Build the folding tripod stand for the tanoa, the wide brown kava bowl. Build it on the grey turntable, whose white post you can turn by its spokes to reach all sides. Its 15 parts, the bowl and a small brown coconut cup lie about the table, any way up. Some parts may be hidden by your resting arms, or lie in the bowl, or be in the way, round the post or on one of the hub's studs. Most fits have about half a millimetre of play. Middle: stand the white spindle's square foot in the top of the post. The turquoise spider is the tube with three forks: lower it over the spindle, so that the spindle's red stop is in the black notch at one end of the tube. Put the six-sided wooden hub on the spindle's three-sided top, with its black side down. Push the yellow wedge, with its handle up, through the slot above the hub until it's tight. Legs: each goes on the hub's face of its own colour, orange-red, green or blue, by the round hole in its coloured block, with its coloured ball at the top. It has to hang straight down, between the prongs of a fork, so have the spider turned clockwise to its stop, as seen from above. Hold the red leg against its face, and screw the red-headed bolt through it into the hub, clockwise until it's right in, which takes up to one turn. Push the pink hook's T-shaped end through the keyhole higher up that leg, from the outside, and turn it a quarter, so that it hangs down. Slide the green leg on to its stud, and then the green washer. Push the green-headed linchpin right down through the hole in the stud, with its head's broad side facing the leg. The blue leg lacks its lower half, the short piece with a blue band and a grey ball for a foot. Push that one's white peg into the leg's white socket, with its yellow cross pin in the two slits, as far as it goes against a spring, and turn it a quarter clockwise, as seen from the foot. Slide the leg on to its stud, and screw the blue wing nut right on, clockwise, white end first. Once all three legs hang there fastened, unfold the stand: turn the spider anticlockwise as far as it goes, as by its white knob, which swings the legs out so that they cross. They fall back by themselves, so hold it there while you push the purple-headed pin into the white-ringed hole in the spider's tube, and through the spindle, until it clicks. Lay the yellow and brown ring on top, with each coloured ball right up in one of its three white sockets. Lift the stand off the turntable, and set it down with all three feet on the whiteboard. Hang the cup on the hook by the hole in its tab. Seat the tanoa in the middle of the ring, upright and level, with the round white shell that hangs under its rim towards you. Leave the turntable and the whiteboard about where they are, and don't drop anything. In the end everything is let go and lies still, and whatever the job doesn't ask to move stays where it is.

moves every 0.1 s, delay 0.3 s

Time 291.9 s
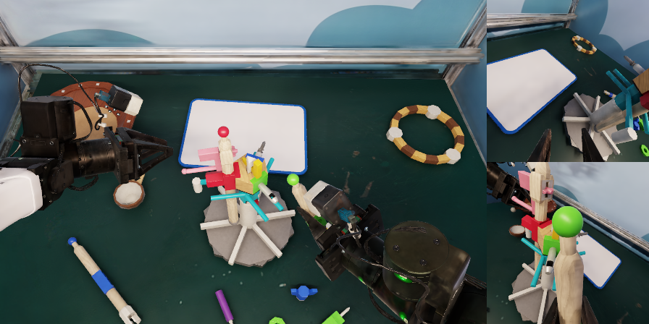C557 R525620308444530577574476563017 L467634344585534539551460424032

R495463496509501527490
R496465500508501522490
R495464506508502518490
R494464510507503515490
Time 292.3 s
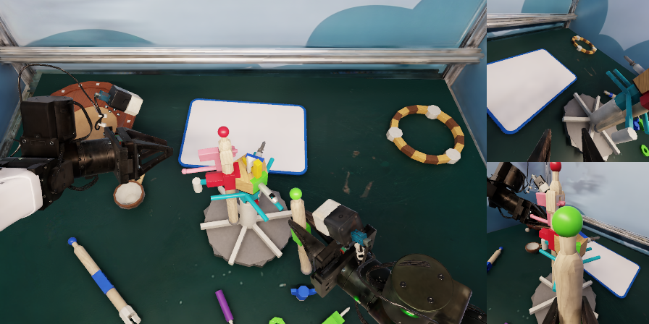C557 R521621304437517576575490565017 L467634344585534539551460424032

R494467511507503513490
R497465508507502512490
R498462508507502513490
R498461509507503513490
